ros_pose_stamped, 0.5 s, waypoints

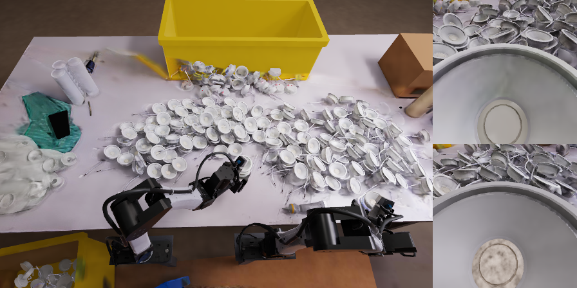R 123 -598 108, 81 -38 -44, -44 -90 -3, 69. L 280 -147 104, 61 -65 -46, -73 -68 -1, 69. Camera -98 -26 950, 51 -3 -86, -3 -100 1
right_pose: {position: {x: 0.1228, y: -0.5976, z: 0.1077}, orientation: {x: 0.825, y: -0.198, z: 0.518, w: 0.107}}
right_gripper: {position: 0.0694}
left_pose: {position: {x: 0.2799, y: -0.1474, z: 0.1042}, orientation: {x: 0.782, y: -0.345, z: 0.478, w: 0.204}}
left_gripper: {position: 0.0694}

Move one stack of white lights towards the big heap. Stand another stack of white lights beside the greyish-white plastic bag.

right_pose: {position: {x: 0.1238, y: -0.5985, z: 0.1127}, orientation: {x: 0.825, y: -0.191, z: 0.521, w: 0.111}}
right_gripper: {position: 0.0588}
left_pose: {position: {x: 0.2811, y: -0.1492, z: 0.1127}, orientation: {x: 0.777, y: -0.342, z: 0.485, w: 0.209}}
left_gripper: {position: 0.0592}
